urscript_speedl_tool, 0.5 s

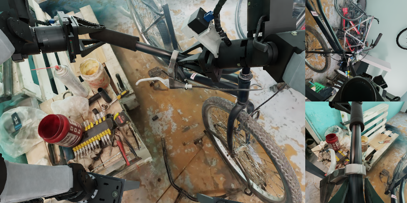R 48 372 275, -83 48 30, 34 0 94, 25. L -161 348 345, 83 37 41, 22 -90 38, 35. Camera 827, -7 91 40, 100 8 0

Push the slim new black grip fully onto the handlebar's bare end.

speedl(in_tool([0.000, 0.000, 0.000, 0.00, 0.00, 0.00]), a=5) # right
rq_move(255) # right
speedl(in_tool([-0.020, 0.000, 0.017, 0.01, 0.01, -0.01]), a=5) # left
rq_move(255) # left
